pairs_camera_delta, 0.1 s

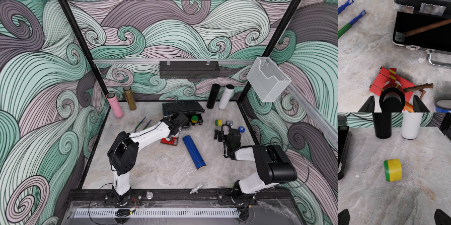R 369 126 936, 8 -38 92, 100 5 -7, 99. L -4 113 873, -15 10 98, 96 -21 16, 44. Camera 876, -1 -65 -76

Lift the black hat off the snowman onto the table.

R: position x=+0 y=+0 z=+0 | L: position x=-2 y=+5 z=+7 rotation rx=-0.8 ry=-0.2 rz=+0.3 grip=-1
